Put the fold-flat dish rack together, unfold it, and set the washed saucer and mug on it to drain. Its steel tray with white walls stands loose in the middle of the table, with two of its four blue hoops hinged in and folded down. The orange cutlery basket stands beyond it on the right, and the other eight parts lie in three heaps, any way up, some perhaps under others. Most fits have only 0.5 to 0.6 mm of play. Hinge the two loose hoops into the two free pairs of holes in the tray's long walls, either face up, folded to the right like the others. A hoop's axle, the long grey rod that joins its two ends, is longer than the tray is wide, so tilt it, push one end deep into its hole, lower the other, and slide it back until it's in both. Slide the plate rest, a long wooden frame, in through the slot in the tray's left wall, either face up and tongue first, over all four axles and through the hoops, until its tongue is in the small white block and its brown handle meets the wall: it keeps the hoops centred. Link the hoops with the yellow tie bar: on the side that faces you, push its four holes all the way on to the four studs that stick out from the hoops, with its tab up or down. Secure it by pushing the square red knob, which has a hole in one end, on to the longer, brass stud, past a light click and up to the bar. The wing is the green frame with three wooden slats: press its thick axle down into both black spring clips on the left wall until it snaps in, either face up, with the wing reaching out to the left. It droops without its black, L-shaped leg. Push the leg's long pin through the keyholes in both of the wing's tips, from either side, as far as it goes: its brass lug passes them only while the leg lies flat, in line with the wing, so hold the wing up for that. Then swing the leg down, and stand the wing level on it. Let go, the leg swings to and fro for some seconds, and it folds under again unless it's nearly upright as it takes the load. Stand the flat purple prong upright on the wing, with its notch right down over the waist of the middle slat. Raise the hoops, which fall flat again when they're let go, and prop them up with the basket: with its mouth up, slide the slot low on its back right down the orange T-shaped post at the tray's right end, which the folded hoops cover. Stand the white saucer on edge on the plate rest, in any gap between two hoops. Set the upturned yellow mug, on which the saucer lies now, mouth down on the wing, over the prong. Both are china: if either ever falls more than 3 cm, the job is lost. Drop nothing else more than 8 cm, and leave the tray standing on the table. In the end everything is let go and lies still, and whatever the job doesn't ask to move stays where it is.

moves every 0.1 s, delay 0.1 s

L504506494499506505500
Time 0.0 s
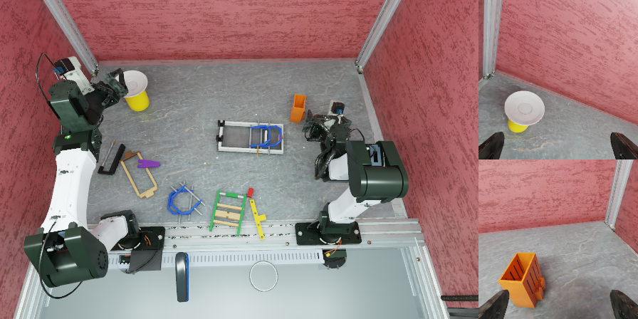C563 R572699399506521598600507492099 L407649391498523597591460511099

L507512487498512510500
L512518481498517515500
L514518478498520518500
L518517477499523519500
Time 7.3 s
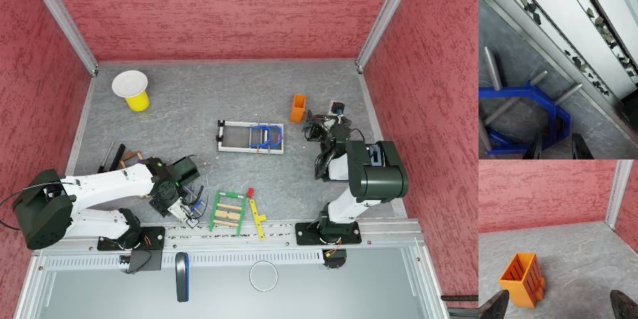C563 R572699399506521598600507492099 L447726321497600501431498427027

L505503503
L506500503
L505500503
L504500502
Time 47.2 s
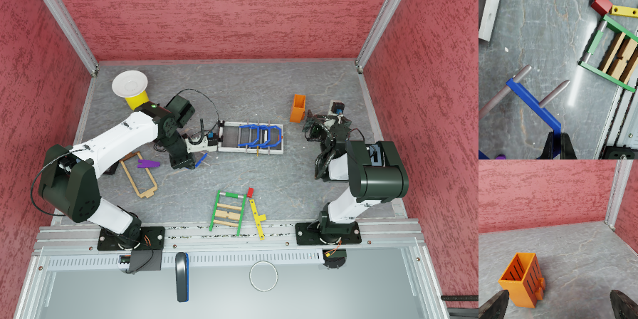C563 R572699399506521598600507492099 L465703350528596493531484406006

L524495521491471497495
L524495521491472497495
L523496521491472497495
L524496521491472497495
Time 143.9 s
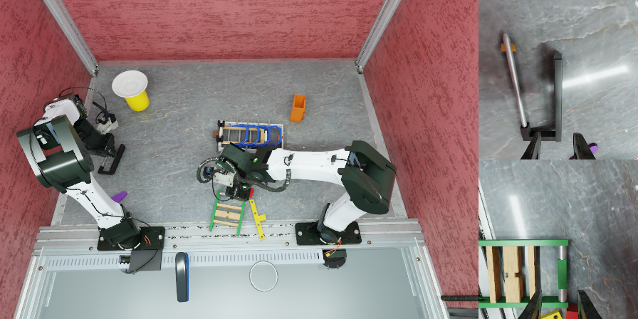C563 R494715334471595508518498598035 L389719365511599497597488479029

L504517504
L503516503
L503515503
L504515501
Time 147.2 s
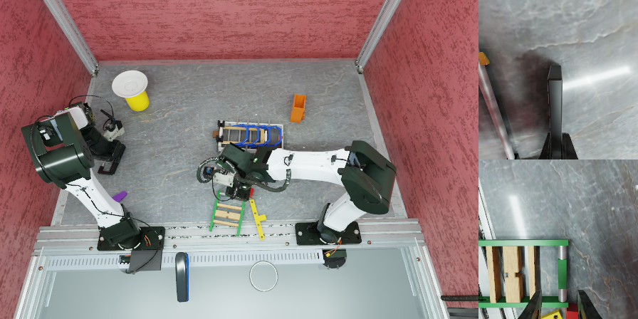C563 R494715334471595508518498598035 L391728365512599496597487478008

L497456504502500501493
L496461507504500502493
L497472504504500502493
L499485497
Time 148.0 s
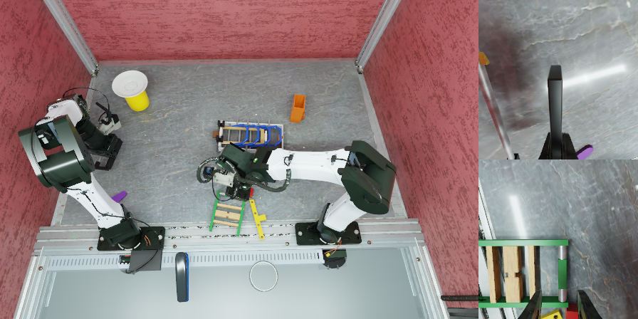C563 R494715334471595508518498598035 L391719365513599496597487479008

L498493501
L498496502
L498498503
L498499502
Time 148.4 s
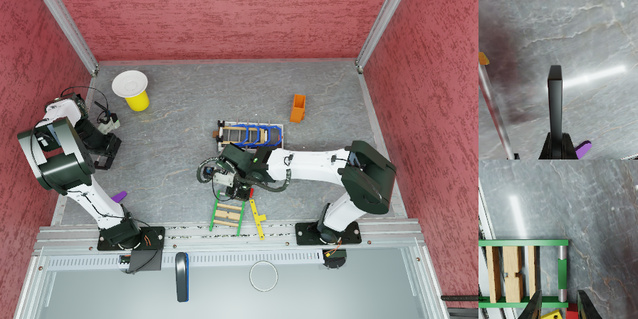C563 R494715334471595508518498598035 L391717365512599497597487478008

hold
hold
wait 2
L498502498500508501493
L496503497500515501493
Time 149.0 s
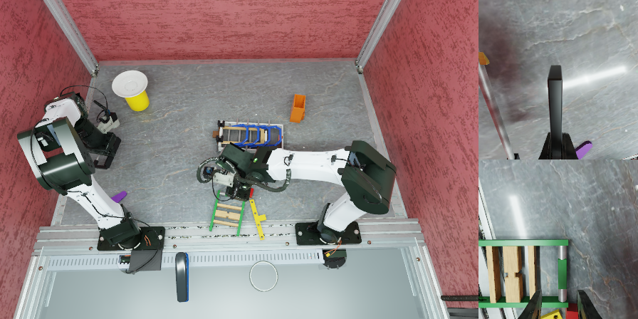C563 R494715334471595508518498598035 L391717365512599498597488477008

L495503496500521501493
L495504495499524501493
L496505495499526501493
L496506494498526501493
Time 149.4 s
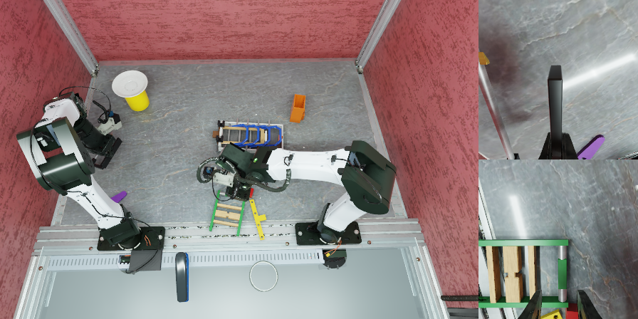C563 R494715334471595508518498598035 L389716365510599497590490457008

L496507493498527501493
L496507493498527501493
L496508493498527500493
L497509492497527500493
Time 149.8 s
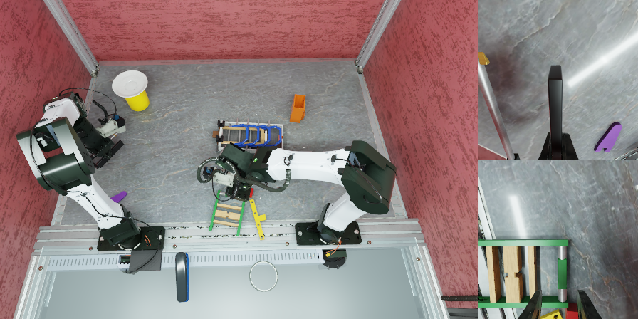C563 R494715334471595508518498598035 L388716364507600496576492436008

L497509492497527500493
L497510492497527500493
L498510491496527500493
L498511490496527500493
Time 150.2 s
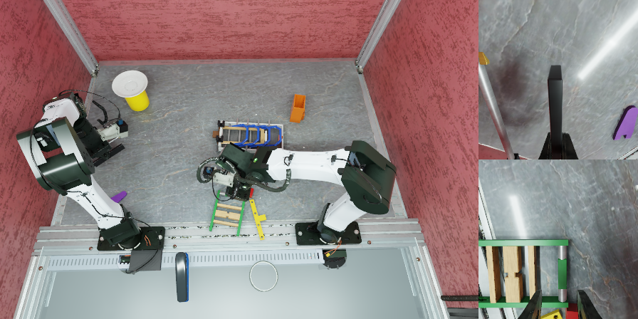C563 R494715334471595508518498598035 L387717363504600495558494419008

L498516490496527500493
L498520490496527500493
L499524493497520500493
L500525497498514500493
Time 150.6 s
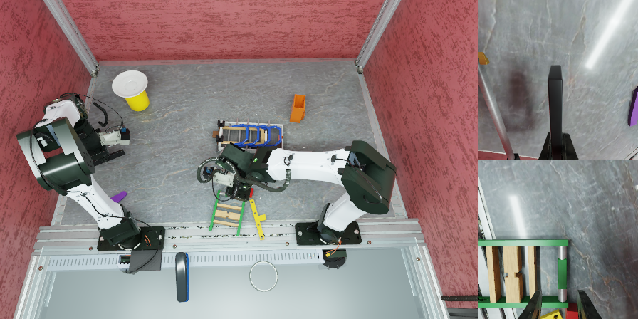C563 R494715334471595508518498598035 L386719361501600493537493407008

L501525499499508500493
L502522499498505499493
L503520498498503499493
L503520497497502499493
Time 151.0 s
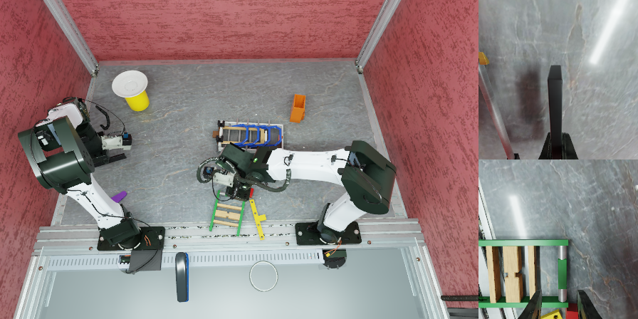C563 R494715334471595508518498598035 L385722362500600494531495405007

L504521494496501498493
L505522493496501498493
L505520493496501498493
L505516494496501498493
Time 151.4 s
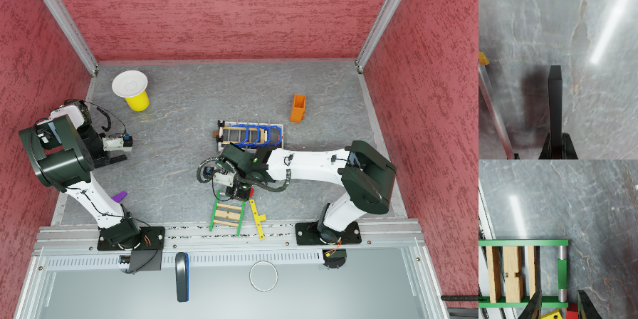C563 R494715334471595508518498598035 L385725361500600494531494405008

L504513495497501499493
L504512495497501499493
L505512495497501499493
L505511494496501498493
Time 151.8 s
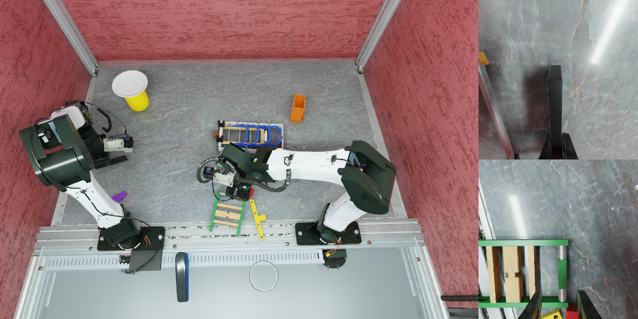C563 R494715334471595508518498598035 L385726361500600494530494405008

L504510494496500498493
L503506496
L502502498
hold
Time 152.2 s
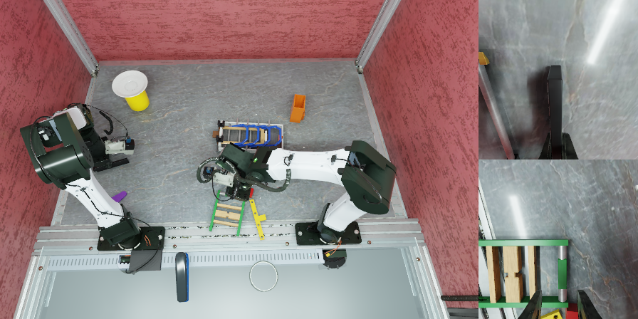C563 R494715334471595508518498598035 L386728360501600491530491405008

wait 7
R501508501499500494500 L501501499500500500514
R502516502498500489500 L501501499500500500514
R500523504498500486500 L501500499500500500512
R500525505498500487500 L499498503
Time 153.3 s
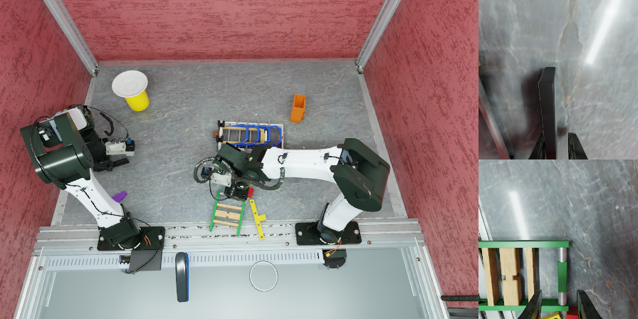C563 R493719334478597505518499598035 L386729359502599490530490405020

R502523503499500490500 L500483504501498501500
R504520500500499494500 L501468504501497501500
R504513500501499497500 L501468505502497501500
R503508500 L502471504503490503500
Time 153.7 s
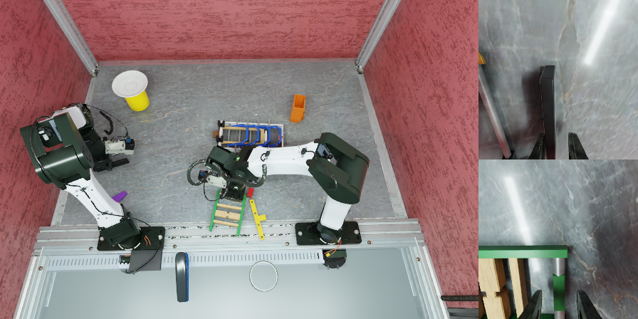C563 R492725335485599504518499598035 L386725360502599490532490406020

R504507499 L504479501502483503500
R505507498 L505484501502478504500
R505507498 L504487503503475504500
R505507498 L503487505504473505500
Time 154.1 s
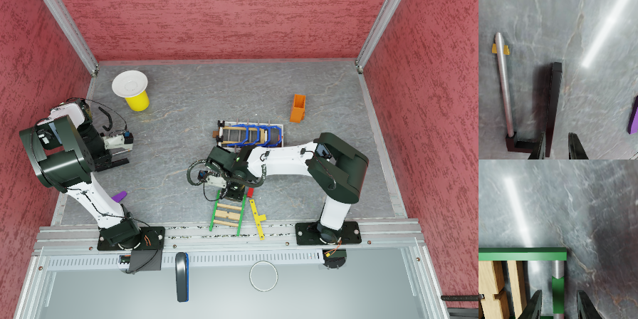C563 R492725335485599504518499598035 L387722360501599490548491413020

R504505498 L502489504504472505500
R503503499 L503490504504472506500
L503491504504472506500
L502491504504471506500
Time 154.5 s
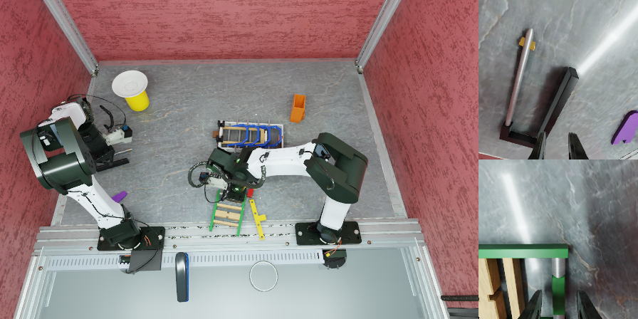C563 R494727335486599505518498598035 L389721361499600491569494428020

L501492505504471506500
L500492505505471507500
L500492506505471507500
L500491506505471507500
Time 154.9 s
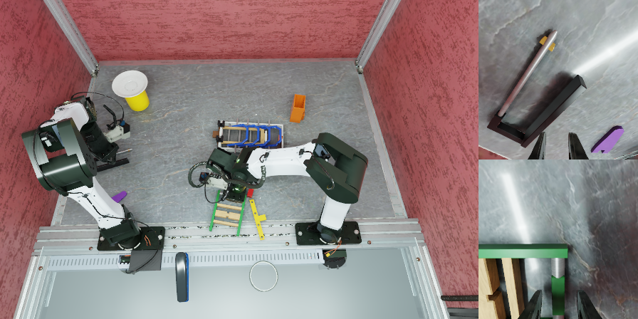C563 R494727335486599505518498598035 L390720361498600490586497448020

L499491507506471507500
L499491507506471508500
L499491507506472508500
L499491507506472508500
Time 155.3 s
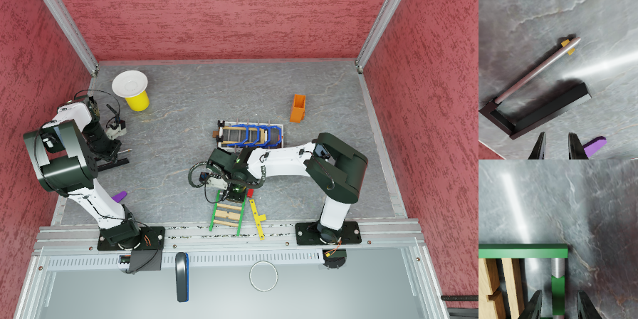C563 R494727335486599505518498598035 L391720361495599490596502473020

L499492507506471508500
L498492507506471508500
L498491507506471508500
L498491507506471508507
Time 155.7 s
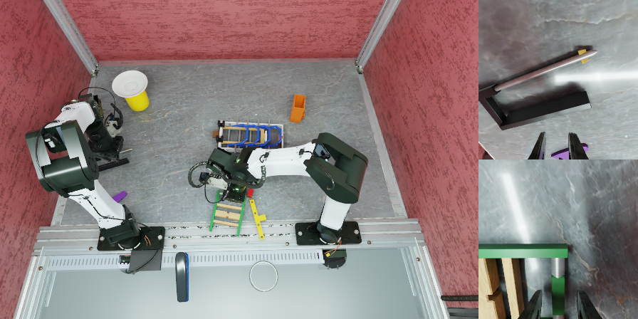C563 R494727335486599505518498598035 L392719362493599490600507499020

L498490507506471508507
L498490507506471508505
L498490507506471508500
L498489507506471508500
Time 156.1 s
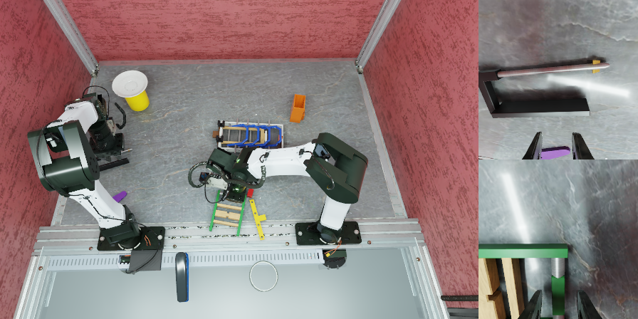C563 R494727335486599505518498598035 L393719362491599488596512525028

L497489508506471508500
L497488508505471508500
L497488508505471508500
L497488508505471508500
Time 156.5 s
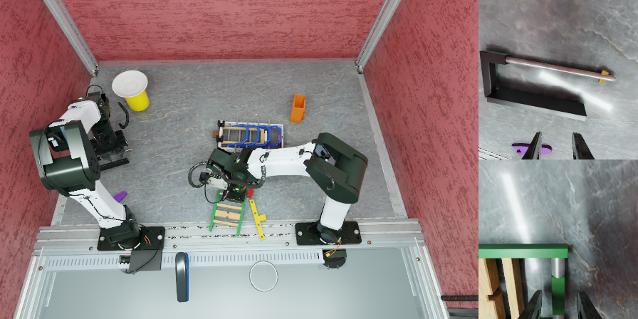C563 R494727335486599505517498598035 L394718363490599488585515550028

L497490506504471508500
L497491506503471508500
L497492506503471508500
L497493505503471508500
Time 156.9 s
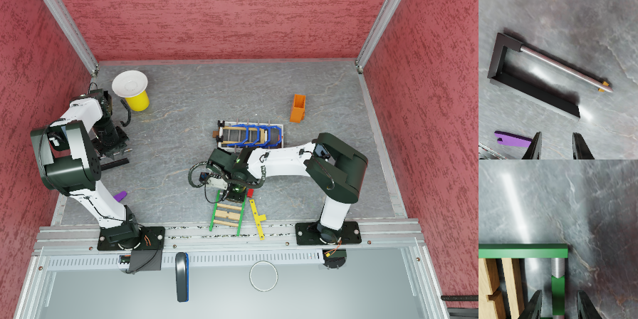C563 R494727335486599505517498598035 L395717364489599487568517571028

L498494504502471508500
L497494504502471508500
L497494505502472508500
L497494504502472508500
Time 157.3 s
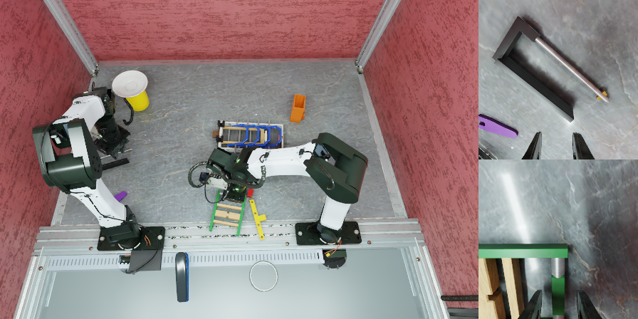C563 R494727335486599505517498598035 L396716365488598485546519587028

L497494503502471508500
L498494503501471508500
L498494503501471508500
L498494503501472509500
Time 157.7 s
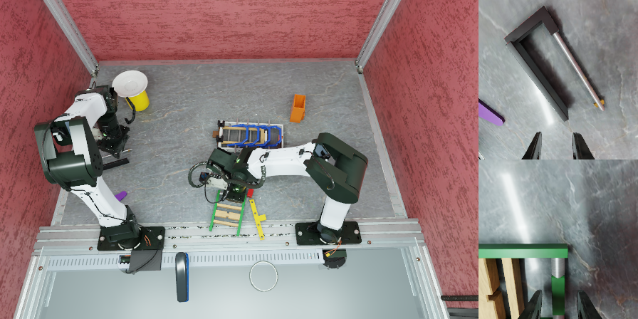C563 R494727335486599505517498598035 L397716365489598483524519595028

L498493502501472509500
L498493501501472508500
L497494501501471508500
L497498500500476507500
